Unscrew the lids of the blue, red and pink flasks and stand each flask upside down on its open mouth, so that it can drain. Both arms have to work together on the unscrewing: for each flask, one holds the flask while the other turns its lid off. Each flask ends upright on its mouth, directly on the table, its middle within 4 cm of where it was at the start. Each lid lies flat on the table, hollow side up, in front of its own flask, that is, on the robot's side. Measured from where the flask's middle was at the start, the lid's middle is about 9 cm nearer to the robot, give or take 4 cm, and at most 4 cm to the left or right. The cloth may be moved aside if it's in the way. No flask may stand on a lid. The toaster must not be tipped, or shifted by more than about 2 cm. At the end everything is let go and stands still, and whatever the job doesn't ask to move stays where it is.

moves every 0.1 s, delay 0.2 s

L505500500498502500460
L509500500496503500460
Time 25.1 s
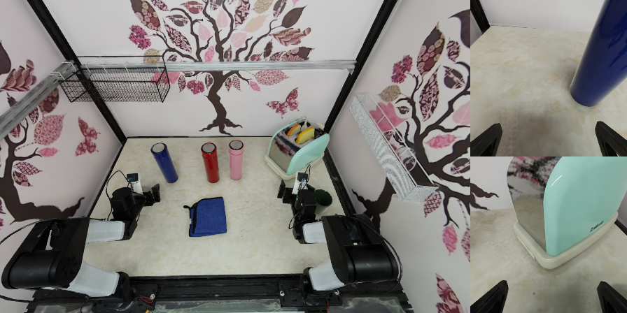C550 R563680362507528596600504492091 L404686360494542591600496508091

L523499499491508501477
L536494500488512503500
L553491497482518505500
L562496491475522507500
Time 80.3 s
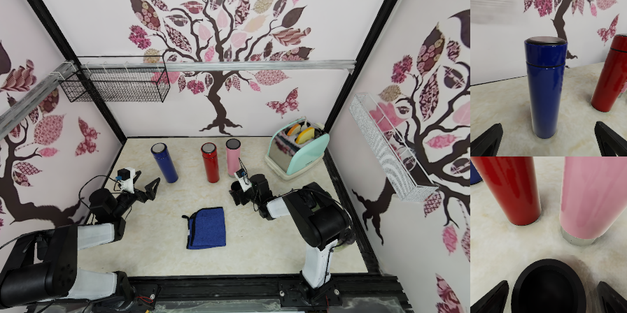C550 R503696366446553565578503563090 L415664359538510592593498462090

R507515490496500497500 L496500502
R508514489495500497500 L497501501
R508512489495500497500 L498501500
R512500485495500497500
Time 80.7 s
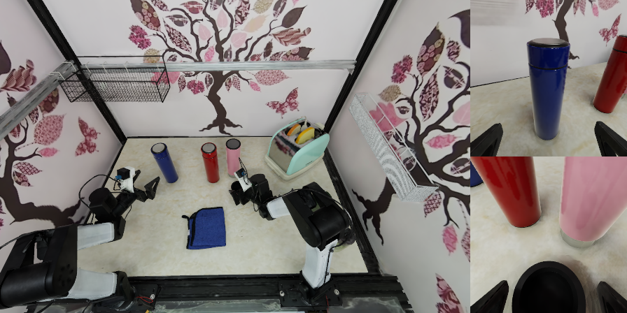C550 R503695366445552565578502563090 L414663360537510593593498463090

R515489482495500497500
R519474476496500498500
R520465473497500498500
R519476471495500498500
R517490471492499497500
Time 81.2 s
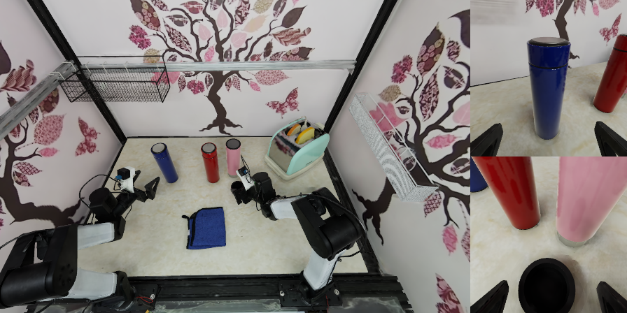C550 R506688364446552567578501562090 L414664360537510593593498463090

R514509475490499496500
R511518478490498496500
R508520482491498497500
R506517484493498497500
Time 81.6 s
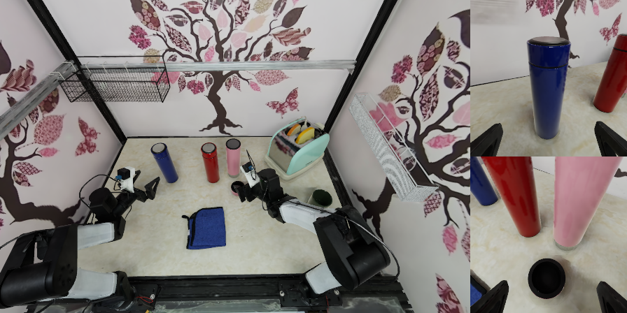C550 R509677361447550568579501561090 L414664360536510593593498463090

R505513487494499498500
R504512487495499498500
R504511488495499499500
R504511488495499499500
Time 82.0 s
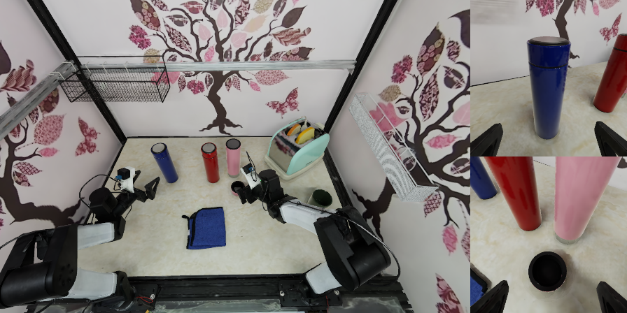C550 R510679360447553566579502562090 L414664360536510593593498463090

R505511488496499499500
R504511488496499499500
R504511488495499499500
R504509489496499499500
R504509489496499499500
R503509489496499499500
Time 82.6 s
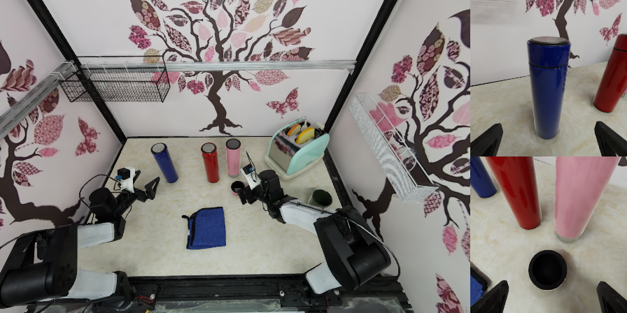C550 R510680359447553566579502562090 L414664360536510593593498463090

R504509489496499499500
R504509489496499499500
R504509489496499499500
R504509489496499499500
R504509489496499499500
R503508490496499499500
R502505493
R501502497
R501501498
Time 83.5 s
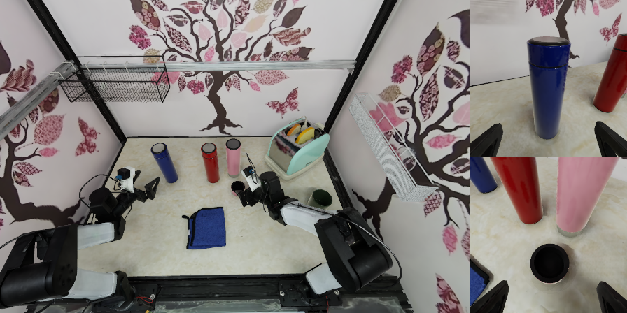C550 R510682357447556564578503562090 L414664360536510593593498463090

R501501498
hold
hold
L501500504
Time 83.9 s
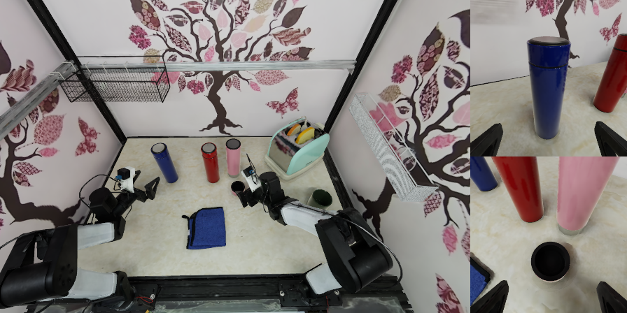C550 R510682357447556564578503562090 L414664360536510593593498464090

L502499508
L505499519
L508501529
L513504538
L516505542
R497495502497501504500 L517507542
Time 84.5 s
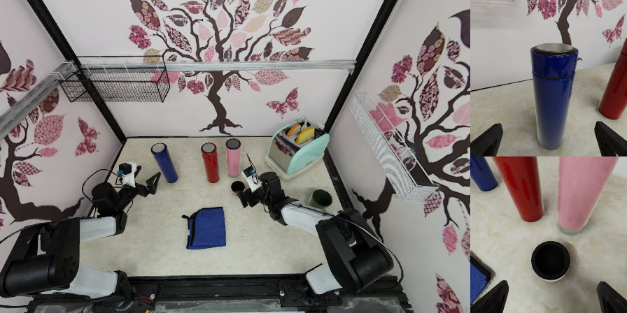C550 R511682356447556563578503562090 L415662366536509593593500464090

R495490505493503509500 L518509539
R489473510482507521500 L515511531
R483454516473511532500 L513511525
R479435515461515541500 L509510516
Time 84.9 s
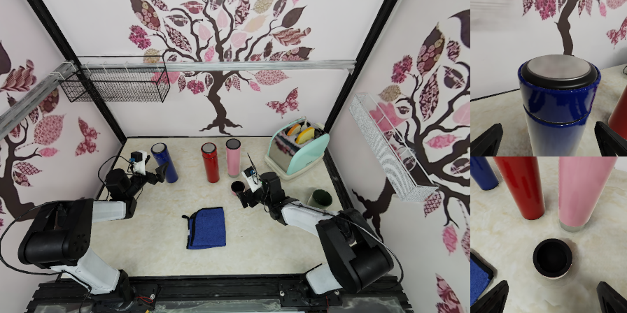C550 R511682356446558561579509561090 L420662379537509593593501463090

R480429507451517547500 L506510510
R483430495442517547500 L505510504
R487431485437516546500 L504509502
R491432477435514542500 L505508502498501499460
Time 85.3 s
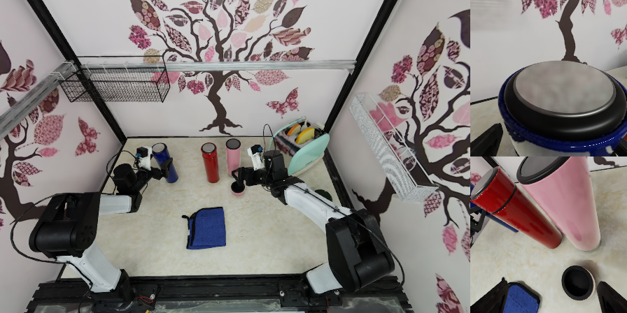C550 R506661364433552553574554540090 L422663384536509593593501464090

R494432472434513540500 L505508501498501499460
R497433466434511536500 L504508502498501499460
R499434463435510534500 L503508502498501498460
R500439461439508529500 L504508501498501498460
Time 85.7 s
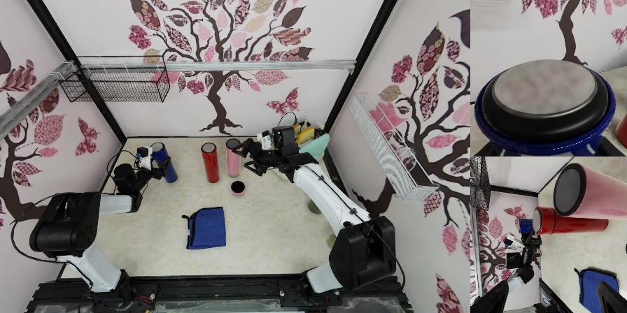C550 R504639362421546540549587496090 L422663385535509593593501464066

R501444461443506525500 L504508501498501499460
R498457467454503519500 L503508501
R494468474464501514500 L503508501
R488485485477499508500 L503504502
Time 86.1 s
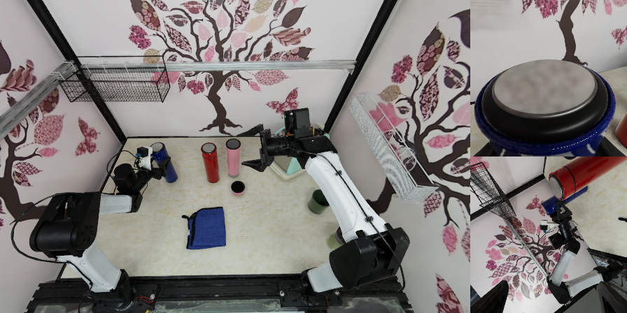C550 R505616352410537524517579441090 L422663385535509593593501464066

R483496494487498504500 L503499503
R485500500494498502500 L503482504
R486502502497498501500 L503466505
R491502505 L509450504498501501490
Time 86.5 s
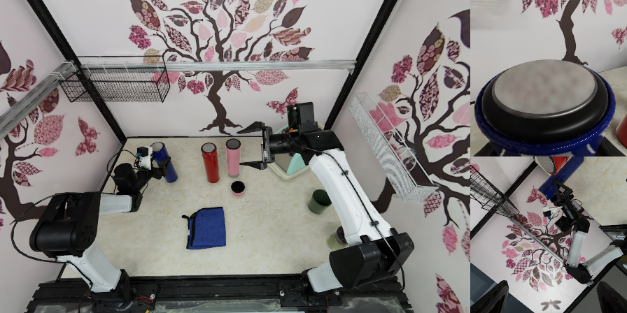C550 R503611347407534517510566425090 L422663385535510593593501464066

R493502506 L515434504501501503490
R494503506 L534430504502503512490
R494503506 L552436503501505519490
R494503506 L568450491498508530490
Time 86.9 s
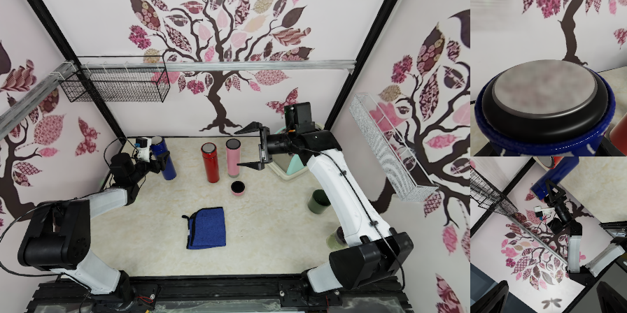C550 R502610347407533516510565425090 L422657387535517592594498465066

R494503506 L574461479495510537490
R494503506 L568466461495511544490
R494504506 L561464450496512548490
R495502505 L550460441499515552490
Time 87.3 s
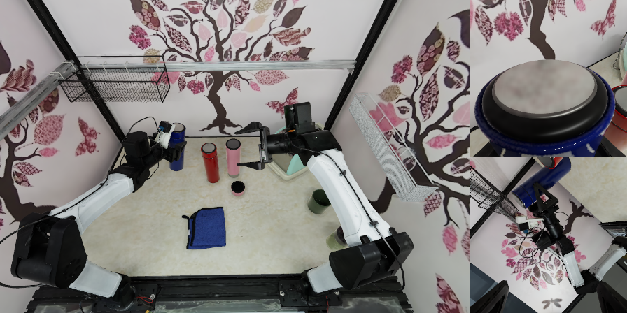C550 R502610347407533516510565424090 L448638385540530587585523453066

R497499503 L543457438501517554490
R499497502 L531462443503517551490
R499497501 L523470451503516547490
R499497501 L513490469501511539490
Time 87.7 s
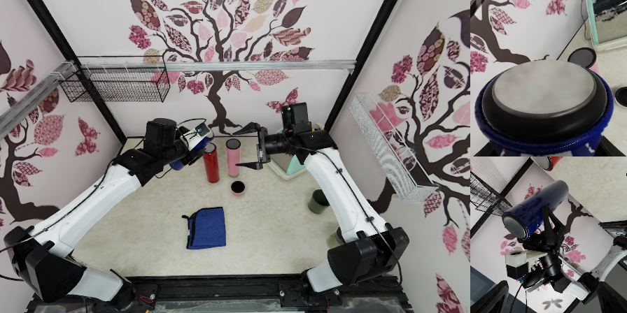C550 R501612348407534515511563423090 L470624368539549578554556438066

R499497501 L508505481499508532490
R499497501 L500518491496504523490
R499497501 L497518494496502516490
R499497501 L497513497497500509490
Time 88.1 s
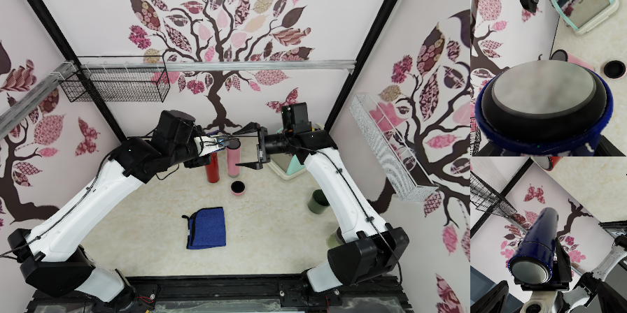C550 R501612348407534515511563423090 L478616357533559574524571434066

R499498501 L500507498498501505490
L503501500
L505498502
L506495503
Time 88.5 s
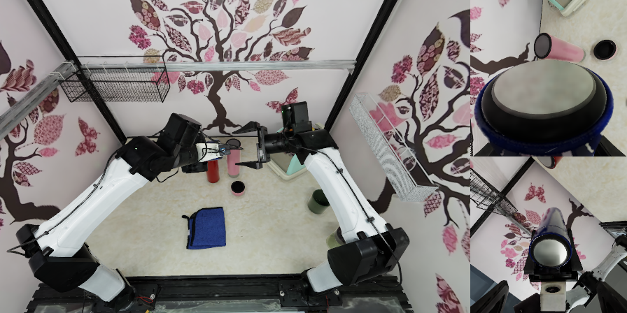C550 R500611348407533515511564424090 L475623355524569568512568428066

L506494503503500498490
L506493503503500498490
L506493503503500498490
L506493503503500498490
L506493503503500498490
L506493503503500498490
L506493503503500498490
L505493504503500498490
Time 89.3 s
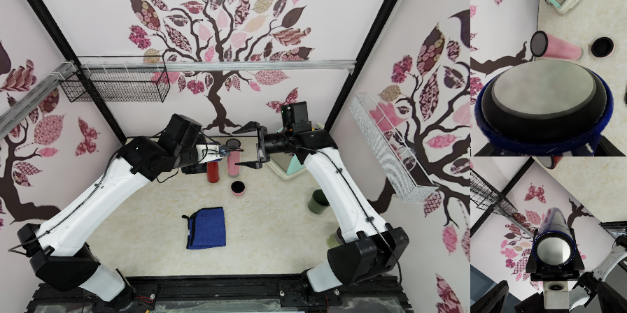C550 R500611348407533515511564424090 L475624354523570568511567427066

L503494504503500498490
L502496504
L501497503
L501498502
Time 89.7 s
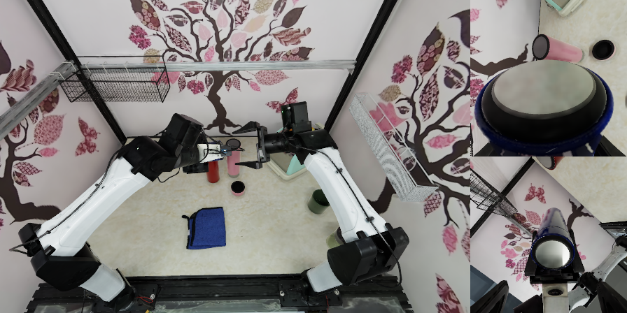C550 R500611348407534515511564424090 L476623354524569568511568428066

L500498502
L500498502
L500498502
L500499502
L500498502
L500498502
L500498502
L500498502
L500498502
L500499502
hold
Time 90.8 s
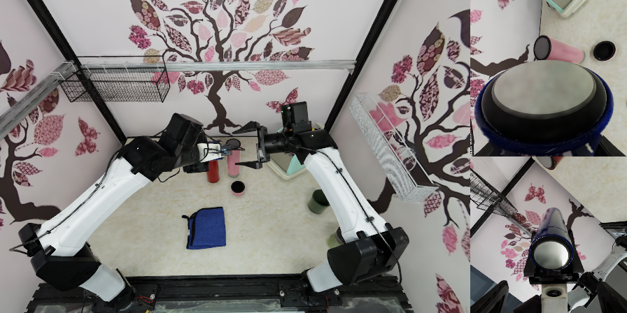C550 R500611348407534515511564424090 L476623355525568569512568428066

hold
hold
hold
hold
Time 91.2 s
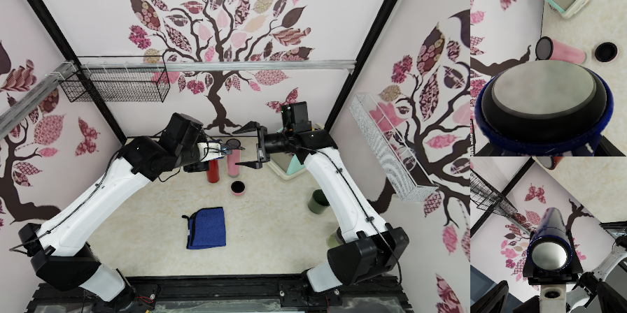C550 R500611348407534515511564424090 L477622355525567570512569429066

R496501501
R493503503499500500500 L499501499
R483507506497499499500 L499502499
R475512509495499499500 L499502499
R470514510494500498500 L499502499
R468514510494500498500
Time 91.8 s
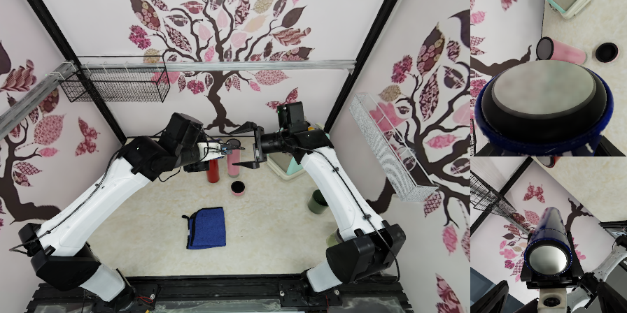C550 R497612349407534513512563423090 L477622355525567570512569429066

R475509509496501499500
R481505509497502499500
R490502506498502500500
R496499505
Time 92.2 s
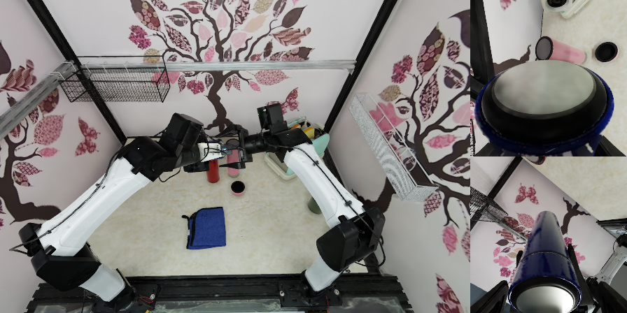C550 R486618350407537509515557420090 L476623355525567569512569429066

R499499503
R500499503
R500500502500501500460
R500500502500501500460
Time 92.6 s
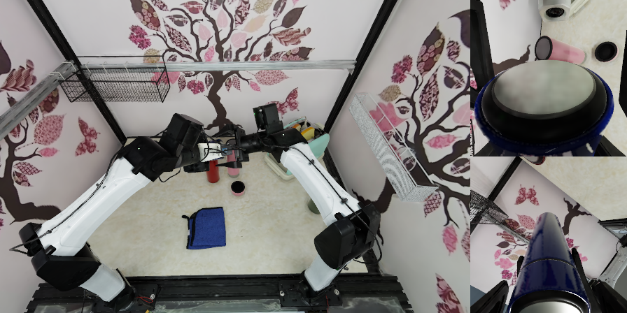C550 R484618351408537509515556419090 L476623355525568569512569429066

R500500502500501499460
R501500501500501499460
R501500501500501500460
R501500501500501500460
